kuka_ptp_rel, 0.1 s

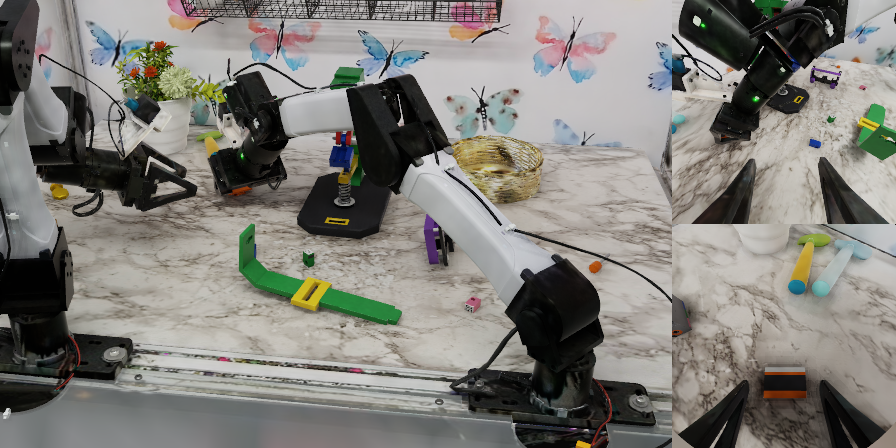R joints 46 158 137 -26 6 6, 474 182 23, 54 44 -72, 63 -78 0, 72. L joints 12 82 27 9 65 43, 296 216 111, 48 -82 -31, -87 -50 0, 59. Camera -722 -154 617, 87 12 -48, 14 -99 0

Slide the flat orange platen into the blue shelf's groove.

R: PTP_REL {A1 0.01, A2 0.44, A3 0.63, A4 -0.23, A5 0.01, A6 0.01}
L: GRIP(59.6)
